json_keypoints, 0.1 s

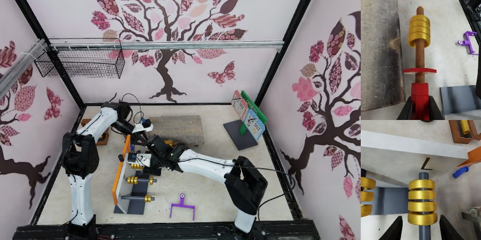R 250 95 132, 21 63 -75, 98 -7 21, 50. L 371 101 133, -23 -70 -68, -97 13 20, 20. Camera -124 -51 889, 64 -2 -77, -2 -100 0
{"right": {"points": [225.2, 19.7, 222.0, 215.6, 98.0, 124.9, 284.2, 92.8, 139.4]}, "left": {"points": [398.4, 184.5, 214.2, 351.2, 103.5, 136.7, 389.9, 98.4, 128.7]}}

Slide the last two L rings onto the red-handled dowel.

{"right": {"points": [227.2, 28.9, 222.0, 217.6, 107.0, 124.8, 286.4, 101.6, 139.2]}, "left": {"points": [398.2, 184.6, 214.0, 360.7, 102.3, 134.6, 380.1, 99.8, 130.5]}}
